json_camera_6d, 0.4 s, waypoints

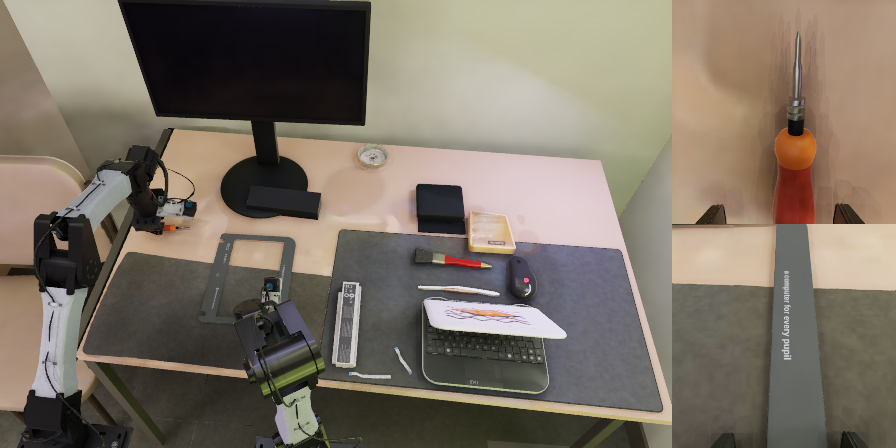R -135 196 1208, 6 -30 95, 100 6 -4, 52. L -450 -3 1357, 2 43 90, 4 90 -43, 51. Camera 1076, 0 -63 -77
{"right": {"position": [-0.135, 0.196, 1.208], "rotation": [0.041, -0.951, -0.306, 0.998, 0.056, -0.042], "gripper": 0.052}, "left": {"position": [-0.450, -0.003, 1.357], "rotation": [0.999, -0.044, 0.003, 0.041, 0.903, -0.427], "gripper": 0.051}}

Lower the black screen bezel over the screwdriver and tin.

{"right": {"position": [-0.132, 0.200, 1.213], "rotation": [0.029, -0.957, -0.289, 0.998, 0.045, -0.048], "gripper": 0.053}, "left": {"position": [-0.455, 0.007, 1.362], "rotation": [0.998, -0.057, 0.000, 0.051, 0.891, -0.452], "gripper": 0.052}}
